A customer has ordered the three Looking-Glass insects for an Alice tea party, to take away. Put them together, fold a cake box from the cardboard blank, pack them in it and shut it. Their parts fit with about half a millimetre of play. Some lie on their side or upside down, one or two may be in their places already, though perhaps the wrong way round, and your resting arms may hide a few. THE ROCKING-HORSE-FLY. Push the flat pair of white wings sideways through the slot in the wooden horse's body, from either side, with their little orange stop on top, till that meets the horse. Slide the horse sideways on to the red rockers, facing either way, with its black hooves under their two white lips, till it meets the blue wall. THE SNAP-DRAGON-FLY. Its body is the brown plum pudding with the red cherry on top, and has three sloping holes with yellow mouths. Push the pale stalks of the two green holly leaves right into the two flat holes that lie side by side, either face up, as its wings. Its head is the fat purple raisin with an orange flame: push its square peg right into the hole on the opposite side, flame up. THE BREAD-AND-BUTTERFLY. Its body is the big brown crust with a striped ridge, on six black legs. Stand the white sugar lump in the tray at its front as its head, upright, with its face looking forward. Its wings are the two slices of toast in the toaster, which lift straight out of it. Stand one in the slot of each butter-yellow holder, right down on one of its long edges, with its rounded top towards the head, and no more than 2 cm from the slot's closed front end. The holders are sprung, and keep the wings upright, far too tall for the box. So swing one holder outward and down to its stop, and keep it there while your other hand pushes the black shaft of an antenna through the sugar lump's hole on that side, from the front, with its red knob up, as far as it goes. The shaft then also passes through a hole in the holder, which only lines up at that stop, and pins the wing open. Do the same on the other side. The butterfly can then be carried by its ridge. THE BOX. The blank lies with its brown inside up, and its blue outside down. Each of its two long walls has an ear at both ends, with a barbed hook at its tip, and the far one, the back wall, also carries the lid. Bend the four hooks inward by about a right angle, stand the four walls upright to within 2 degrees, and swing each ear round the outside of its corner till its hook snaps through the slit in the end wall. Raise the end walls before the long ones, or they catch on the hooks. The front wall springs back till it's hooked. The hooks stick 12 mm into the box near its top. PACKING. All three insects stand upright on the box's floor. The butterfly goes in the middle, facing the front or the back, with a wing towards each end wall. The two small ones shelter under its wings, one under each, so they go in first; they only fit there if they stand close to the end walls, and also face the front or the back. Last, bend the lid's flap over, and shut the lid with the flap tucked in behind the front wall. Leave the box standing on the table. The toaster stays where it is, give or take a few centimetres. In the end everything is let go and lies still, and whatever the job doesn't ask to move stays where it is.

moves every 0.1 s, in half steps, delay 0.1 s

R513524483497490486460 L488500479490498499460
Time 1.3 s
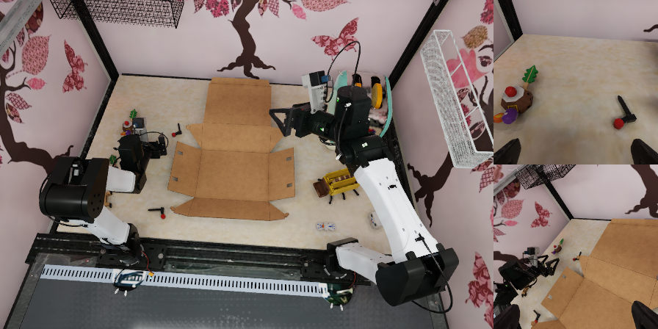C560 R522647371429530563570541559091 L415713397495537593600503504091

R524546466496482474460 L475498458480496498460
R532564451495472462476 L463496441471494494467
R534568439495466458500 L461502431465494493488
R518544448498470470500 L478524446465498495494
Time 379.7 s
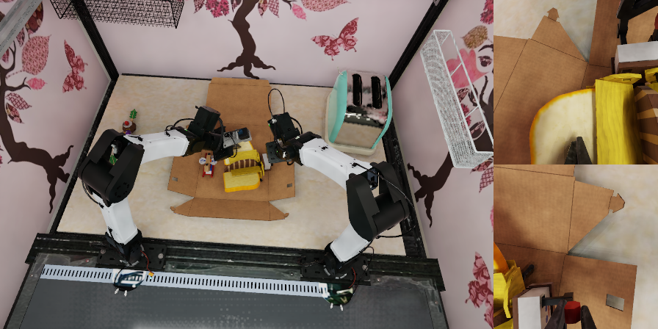C560 R527712380491586551598499520014 L495715386567568531518525405000

R492500499
R486500499
R482500497
R482498497
R482500495
R484500495
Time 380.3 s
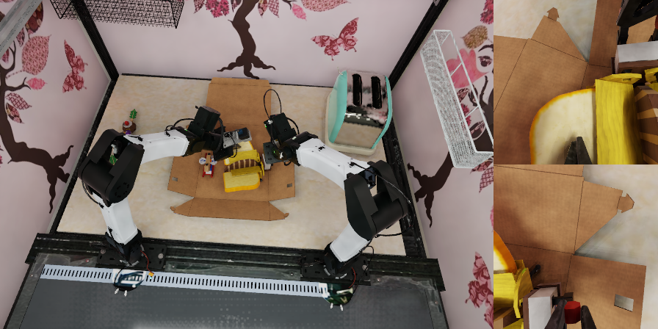C560 R524712380490585551598499520014 L495715386566568531518525405000

R490500497
R496498498
hold
hold
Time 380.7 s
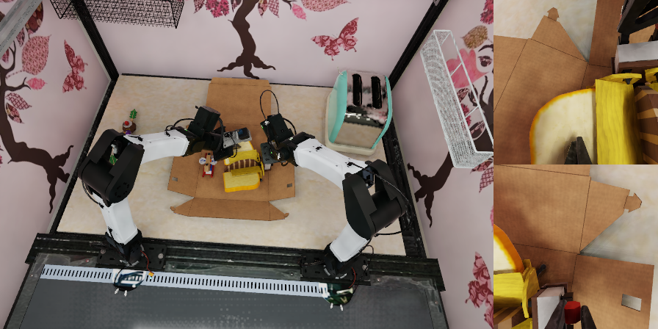C560 R522712380490585551598499520014 L495715386566568531518525405000

hold
R496500498
R494500498
R494500498
R496500498
hold
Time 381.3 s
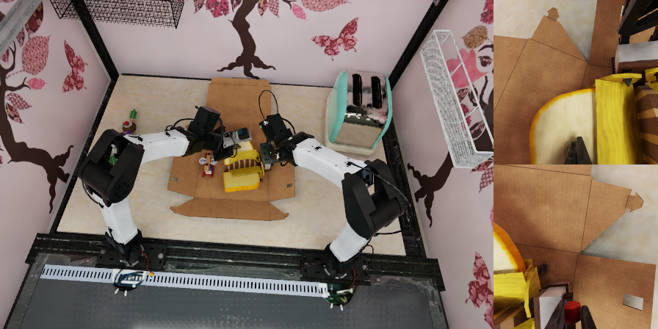C560 R522712379491585551598499520014 L495715386566568531518525405000

hold
R498500498500500500526
R498500498500500500526
R500500500500500500515
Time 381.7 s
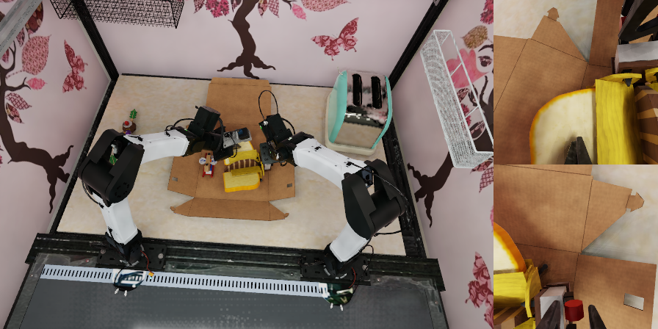C560 R522712379491585551598499520031 L495715386566568531518525405000

hold
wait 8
R503484490
R504466478
R508450469
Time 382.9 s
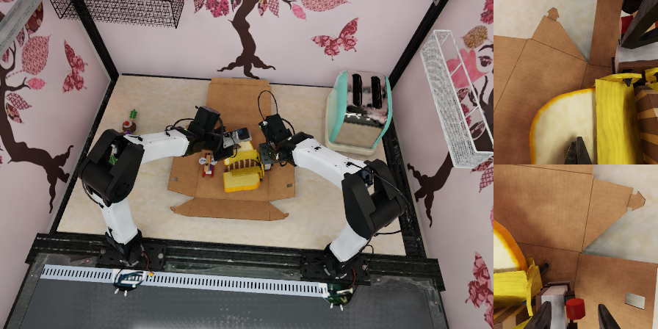C560 R522712379491586550598499520039 L495715386566568531518525405000

R505434465
R502444474
R503466482
R503488488
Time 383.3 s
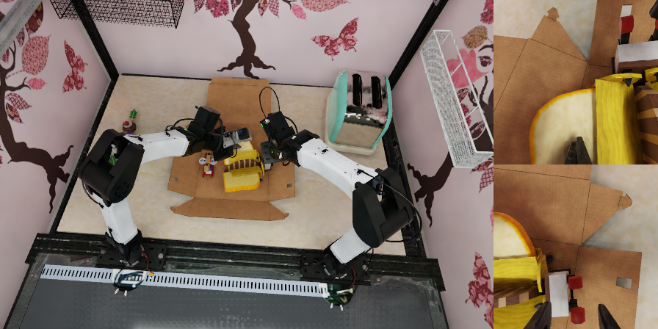C560 R522705376490585551598499520039 L495715386566568531518525405000

R503494490
R501490492
R500490494
R500490496
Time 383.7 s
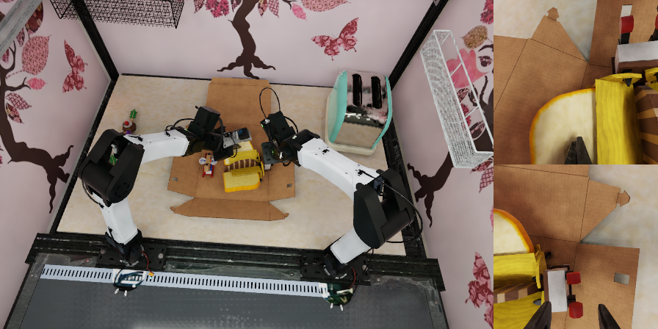C560 R523705375491586550598499520039 L495715386566568531518525405000

R500488496
R500490496
R498490496
R498488496
R500488496
R498488496
R498488496 L500488502
R498488496 L502476504502500498500
R498488496 L504464494
R498488496 L505450486
R500488496 L510438467502502500500
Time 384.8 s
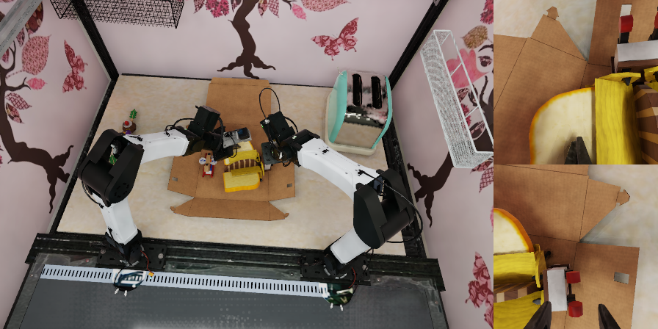C560 R523705374491586550598499520039 L494715386566569530518524405000

R500490498 L515428455
R502494500 L519438462504502496500
L518452477504502494500
L513472489502502494500
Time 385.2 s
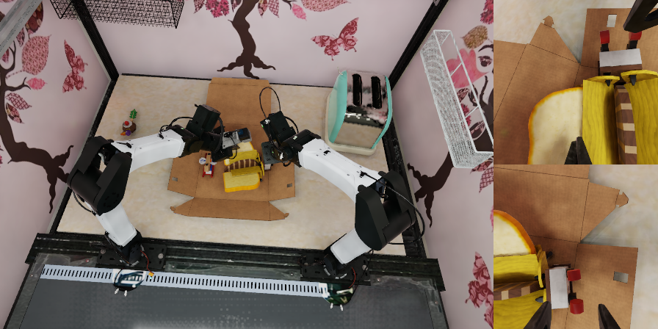C560 R522703374491586551598499520039 L494708381564570531518525405000

L512478495
L514476497504502494500
L516474497503502492500
L516474499503502492500
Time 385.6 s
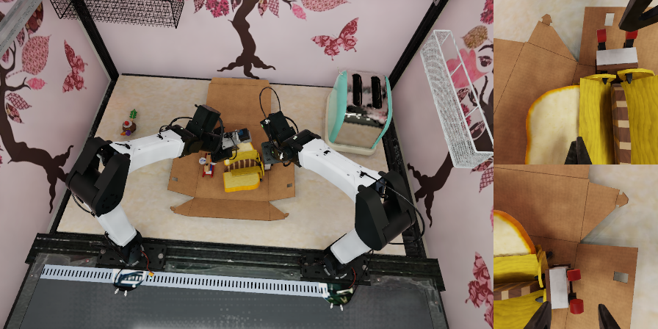C560 R522703374491586551598499520039 L493709380563571530518524405000

L518474499503502492500
L518474499503502492500
L518472499503502492500
L518472499505502492500
L518472499505502492500
L518472499505504490500
L520472498505504490500
L520472496505504490500
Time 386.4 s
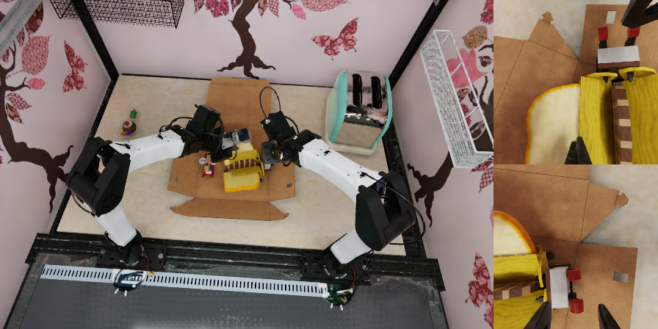C560 R522703374491585551598499520039 L493709380562572531519524405000

L490472507499492490540
L461474517495478492540
L457476517493476492540
L442476522491470493531
L436478523491468493523
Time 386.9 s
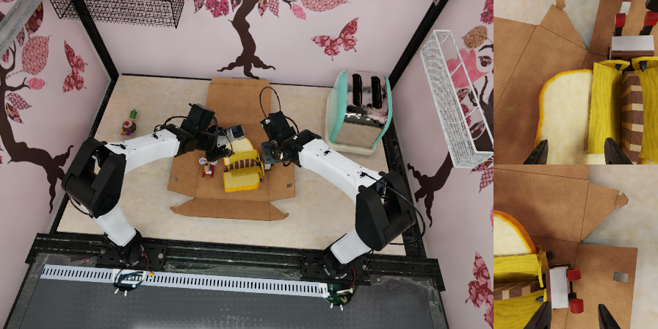C560 R522703374491585551598499520039 L487709382559573534527521406054

L445480518491472493508
R494500498500486500495 L439480521492468495500
R490498499500472500495 L437480521490466495500
R488498497500468500495 L445482518492470495500
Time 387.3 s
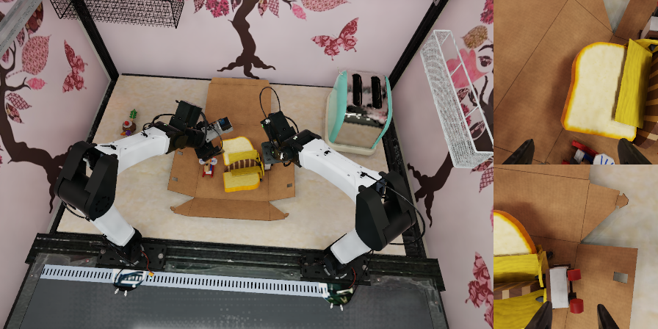C560 R522703374490585551598499522036 L476709386553576539542516411069

R484498497500462500500 L439484519490468495500
R482498497498456500500 L435486519490468495500
R482500499498460500500 L443484518492472495500
R480498500500456502500 L439480521492468495500
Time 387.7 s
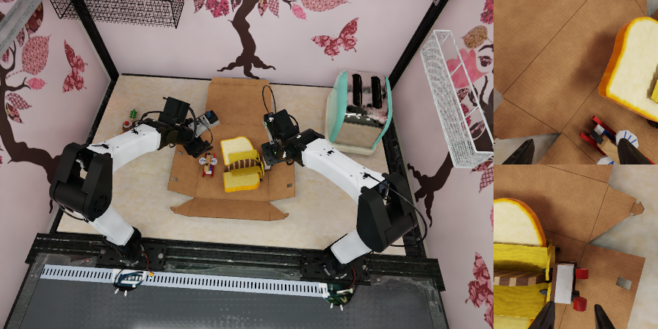C560 R521702374483586548593498538033 L464710389545579542557510419069

R476494500500452502500 L438478523492468495500
R476492500500458504500 L448474524496472494500
R474490502500456504500 L442470530496468494500
R472488502500452504500 L441468537496466494500
